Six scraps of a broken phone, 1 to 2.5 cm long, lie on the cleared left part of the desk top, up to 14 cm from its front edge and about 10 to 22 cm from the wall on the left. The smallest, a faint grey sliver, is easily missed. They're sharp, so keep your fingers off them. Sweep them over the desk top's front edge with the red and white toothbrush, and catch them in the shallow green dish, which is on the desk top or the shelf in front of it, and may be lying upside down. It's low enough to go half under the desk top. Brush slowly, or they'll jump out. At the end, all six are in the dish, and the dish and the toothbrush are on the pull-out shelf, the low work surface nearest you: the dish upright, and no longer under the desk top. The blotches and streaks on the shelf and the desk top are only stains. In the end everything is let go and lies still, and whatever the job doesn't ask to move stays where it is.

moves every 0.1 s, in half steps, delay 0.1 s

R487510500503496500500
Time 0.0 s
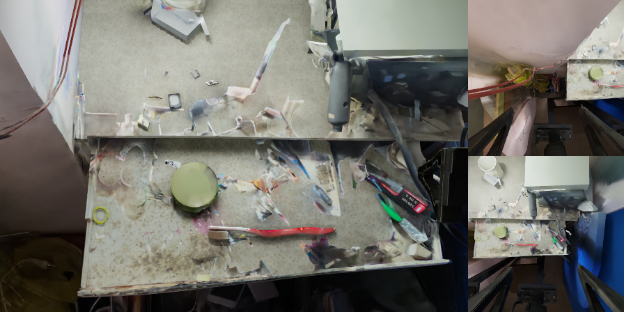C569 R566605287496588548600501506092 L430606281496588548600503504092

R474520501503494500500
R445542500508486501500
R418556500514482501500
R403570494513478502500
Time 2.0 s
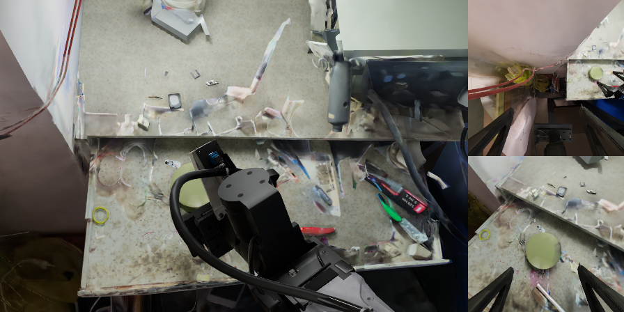C569 R505667297462572558584499555092 L430606281496588548600503504092

R491506502
R492500499
R493500501
R493500501
R492500499
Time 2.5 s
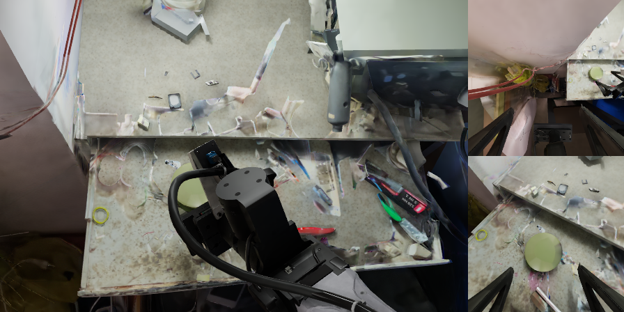C569 R505669297463572558584499555092 L430606281496588548600503504092

R493500498
R496500498
hold
hold
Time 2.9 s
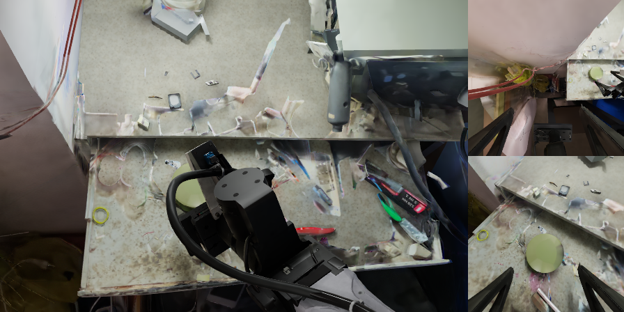C569 R504669297462572558583499556092 L430606281496588548600503504092

hold
R491516508
R482530516
R479542518
R479538521
R483522523
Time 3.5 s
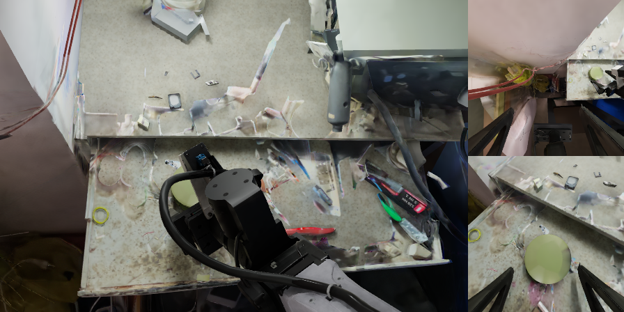C569 R502675298462573557582499557092 L430606281496588548600503504092

R484510524
R486494523
R490494516
R494492511500502503495
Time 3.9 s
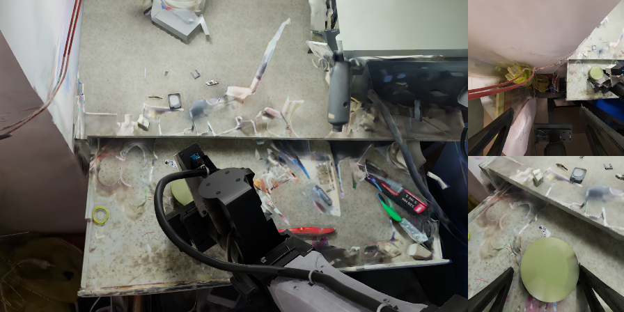C569 R500678300462572557582499557092 L430606281496588548600503504092

R494492511500502503495
R494492511500502503494
R494492511500502503494
R495492510500502503494
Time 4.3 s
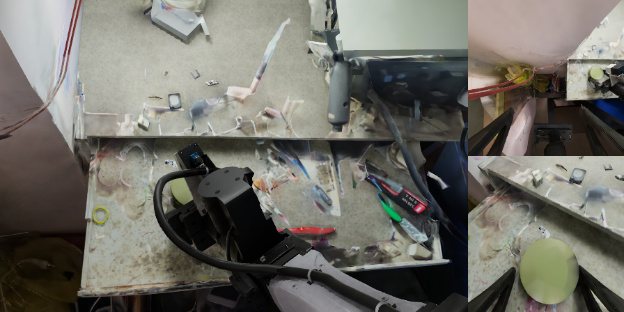C569 R500679301462572558582498557085 L430606281496588548600503504092

R497492508501502502494
R497492505501502502494
R498494504501502502494
R497494503500500503494
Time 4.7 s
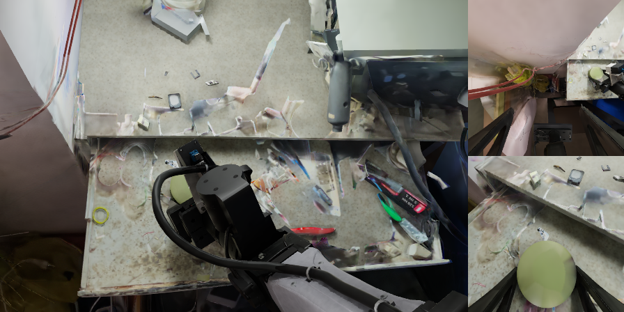C569 R500678301463573558583498555076 L430606281496588548600503504092

R494494502500498503494
R496494501500498503495
R496494501501498502495
R497474497501498502507
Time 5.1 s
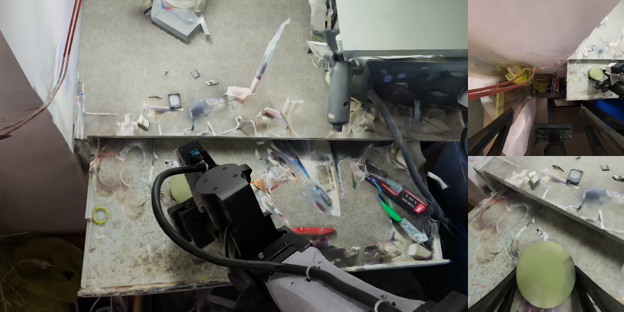C569 R500678301463573558583498555075 L430606281496588548600503504092

R502454493
R504442489482510518500
R503434495465522536500
R499436498451534550500 L514506501504498499500
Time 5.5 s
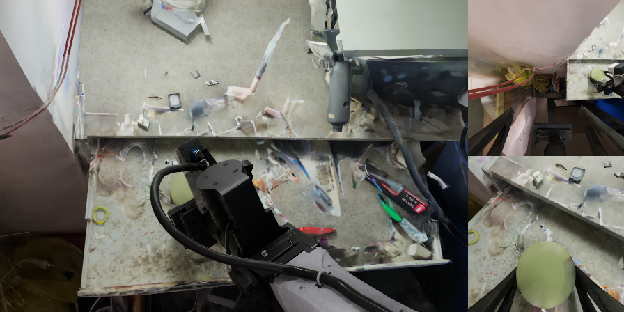C569 R500675299462577552584505554075 L430606281496588548600503504092

R502440499444542554500 L527512503510496497500
R498444494438544554500 L561524503522488489500
R496442495436544555500 L585528501534482481500
R496442498437546552500 L603536493538476470500
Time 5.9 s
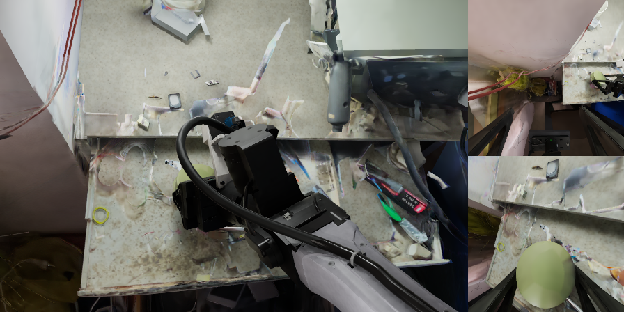C569 R502667298454581535588538528075 L438610283499584555600499502092

R497446497432546550500 L603542493537470460500
R499452496430546547500 L597546496532470451500
R499458496427544544500 L591548498528470447500
R499464496424544544500 L585548501524472445500
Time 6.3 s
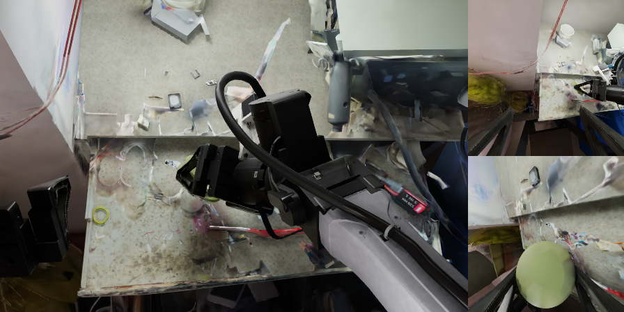C569 R502658299441578520578561489075 L458617283512568573598479503092

R499464498423544542500 L582546500521474442500
R500462497422544541500 L576544503516478439500
R500462497420542539500 L572544504513482439500
R502460499420542539500 L569544507509488437500
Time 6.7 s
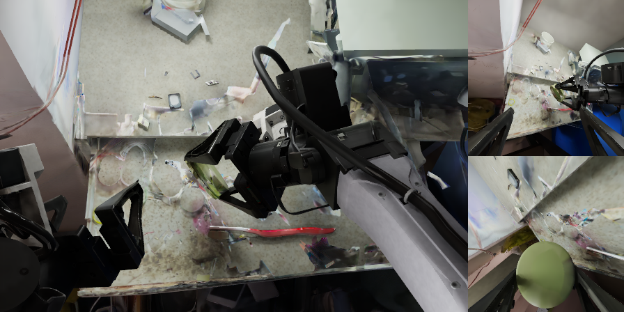C569 R503652299430571506558562447075 L476625284527550582587450502092

R502460499420540539500 L569548509505492438500
R503460497419538538500 L566550512500496439500
R503460497416538538500 L566554512494500441500
R503462497422534535500 L556554510491502450500
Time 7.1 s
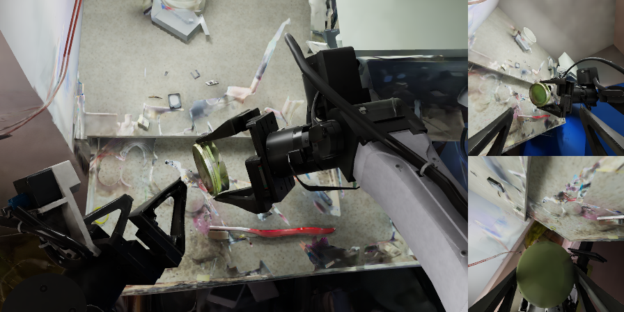C569 R504646300418557497533543416075 L489630287541529587564423496092

R503464497425530533500 L549550505489506457500
R502472496441522527500 L535530501493506467500
R500480497454516521500 L527522498492506478500
R500488497472510514500 L517514496494504487500
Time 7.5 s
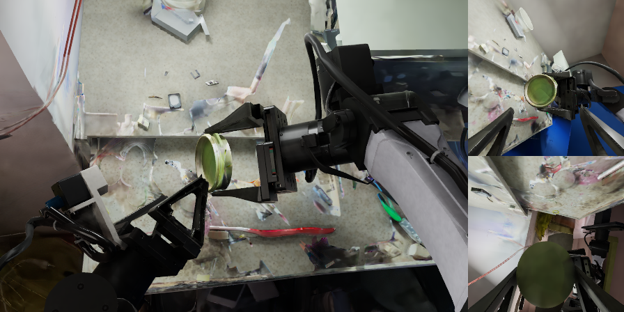C569 R505641301410543494515516402075 L497637289547522585547412498092

R502496499482506507500 L510504497495504491500
R503500497490502503500 L505502496498502494500
R504502499494502502500 L505500496
R504504499 L503502497
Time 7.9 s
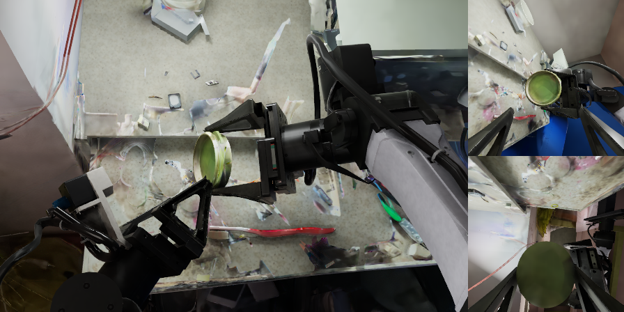C569 R504640301408540493511509401075 L498638289549522584543410499092

R504504499 L503500497
R503506497 L503502497
R503506497
R502506496
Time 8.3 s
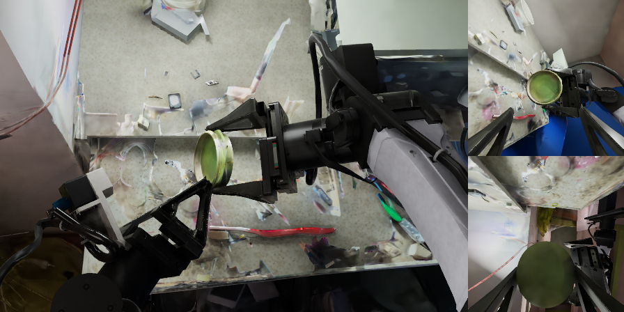C569 R505639301408539493511508401075 L498638289549522584542409499092

R502506496
R502506496
R500508497
R500506497
R499506496
R500504497
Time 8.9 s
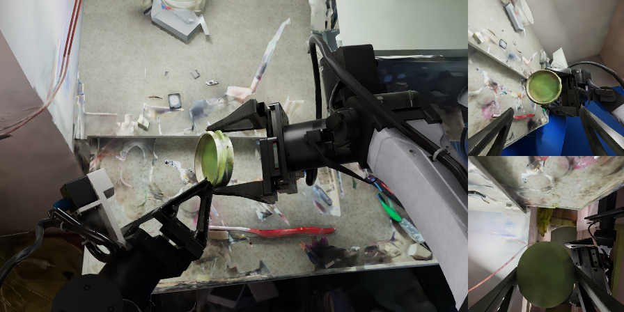C569 R505640301408539493510507401075 L498638289549522584542409499092

hold
hold
hold
L509506516
L517512532
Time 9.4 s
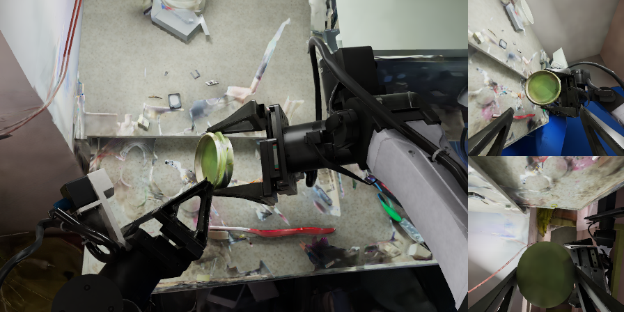C569 R505640301408539493510507401075 L499638289549522584542409499092

L524518546
L527504553
L527488556506500498500
L521486555506498498500
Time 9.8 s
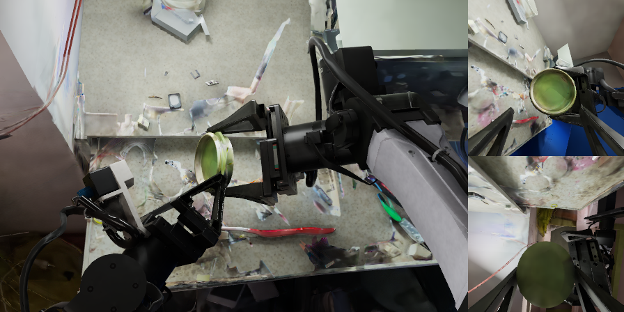C569 R505640301408539493510507401075 L503645293550525583544410500092

L516484549506498498500
L514482544506498498500
L507478533506498498500
L504478526506498498500
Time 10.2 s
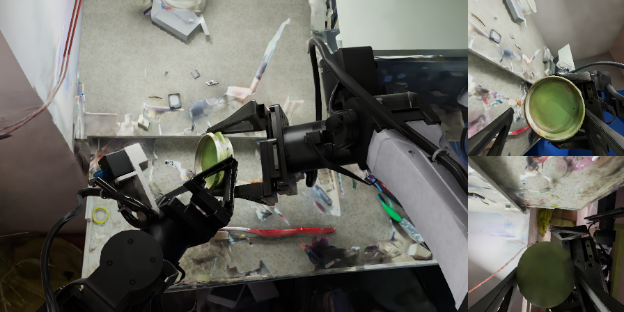C569 R505641301408539493510507401075 L506646299551525583543410500092

L501478520506498498495
L500478518504498499495
L499480517504498499494
L499480517504498499494
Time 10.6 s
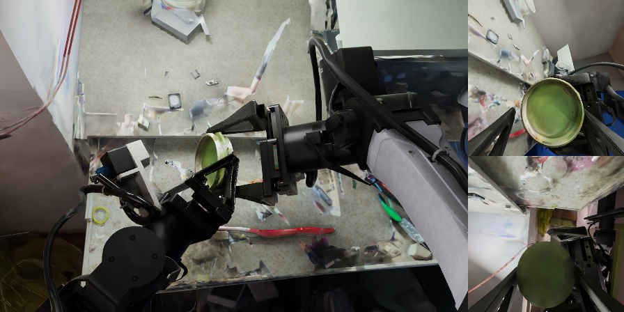C569 R505641301408539493510507401075 L506645300551524583543410500087

L499484514504498499494
L499492508503500500494
L498498504501500502494
L500496503501500502494
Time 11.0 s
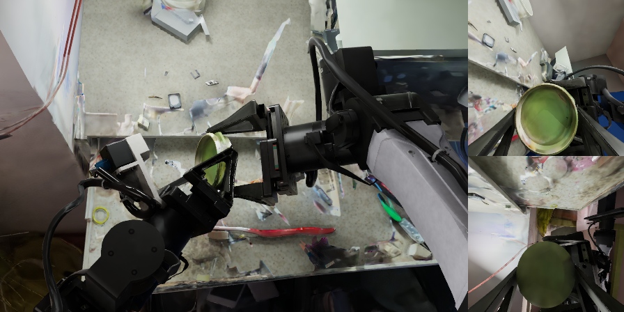C569 R505641301408539493510507401075 L506644301550523583542409499078

L500494503503500500494
L500494503503500500494
L501494502503500500495
L501494502503500500495
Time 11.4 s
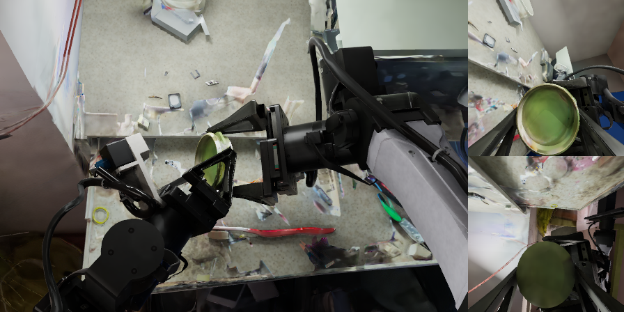C569 R505641301408539493510507401075 L506644301550523583542409499075

R500498500500500500518 L501494502503500500507
R500498500500500500518 L501496502
R500500500500500500510
hold
